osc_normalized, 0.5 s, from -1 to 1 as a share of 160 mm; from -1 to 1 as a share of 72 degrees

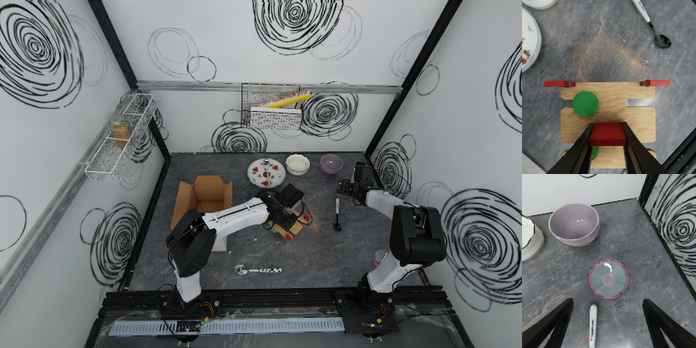R 440 -353 100, 68 -19 -71, -26 -96 1, 90. L 268 -41 122, 32 -33 -89, -71 -70 0, 36. Camera -138 82 884, 64 -3 -77, -2 -100 2

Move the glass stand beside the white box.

[0.000, 0.000, 0.000, 0.000, 0.000, 0.000, -1.00, 0.002, -0.002, -0.064, 0.002, 0.001, -0.002, 0.44]
